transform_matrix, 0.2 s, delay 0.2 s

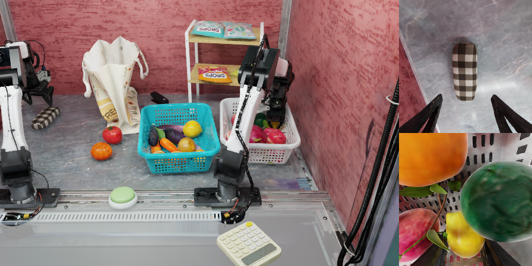R 385 -518 37, 10 -5 -99, 97 -21 10, 53. L 484 411 95, 22 -5 -98, -18 -98 1, 84. Camera -861 -207 761, 86 -1 -52, -1 -100 0
right matrix: 0.209 0.973 0.096 0.385 0.977 -0.205 -0.050 -0.518 -0.029 0.105 -0.994 0.037; gripper: 0.053
left matrix: 0.960 -0.177 0.215 0.484 -0.171 -0.984 -0.047 0.411 0.220 0.008 -0.975 0.095; gripper: 0.084

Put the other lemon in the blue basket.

right matrix: 0.209 0.973 0.096 0.386 0.977 -0.205 -0.051 -0.522 -0.030 0.104 -0.994 0.117; gripper: 0.047
left matrix: 0.960 -0.177 0.217 0.484 -0.171 -0.984 -0.046 0.411 0.221 0.007 -0.975 0.095
